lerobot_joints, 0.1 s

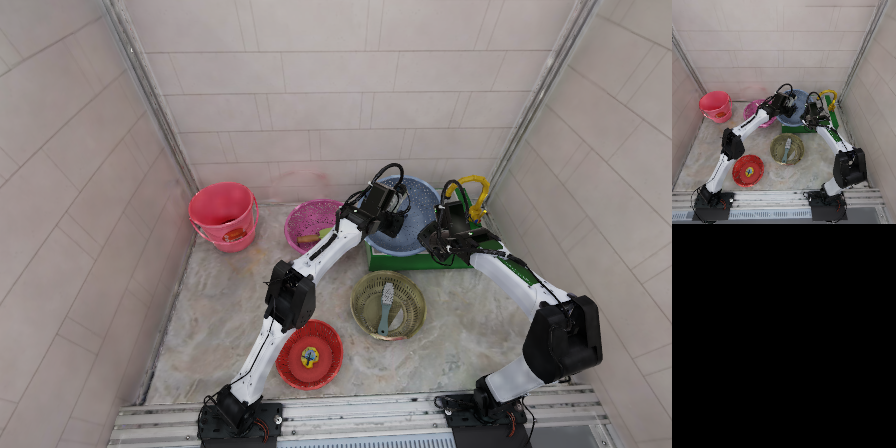R joints 13 90 72 -33 2 60, 415 -216 181, 62 9 -78, 56 64 52, 12. L joints -40 139 136 -37 7 -2, 486 -137 194, 50 -60 -63, 70 70 -10, 33. Camera -126 82 909, 65 -3 -76, -4 -100 1
{"right_j1.pos": 13.0, "right_j2.pos": 89.5, "right_j3.pos": 71.9, "right_j4.pos": -33.0, "right_j5.pos": 2.4, "right_j6.pos": 60.3, "right_grip.pos": 13, "left_j1.pos": -39.8, "left_j2.pos": 138.9, "left_j3.pos": 136.4, "left_j4.pos": -36.5, "left_j5.pos": 7.0, "left_j6.pos": -2.1, "left_grip.pos": 35}

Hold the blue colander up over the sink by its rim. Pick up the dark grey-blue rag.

{"right_j1.pos": 13.0, "right_j2.pos": 89.8, "right_j3.pos": 71.9, "right_j4.pos": -33.0, "right_j5.pos": 2.1, "right_j6.pos": 60.5, "right_grip.pos": 0, "left_j1.pos": -40.0, "left_j2.pos": 139.3, "left_j3.pos": 136.2, "left_j4.pos": -35.0, "left_j5.pos": 7.6, "left_j6.pos": -2.0, "left_grip.pos": 0}
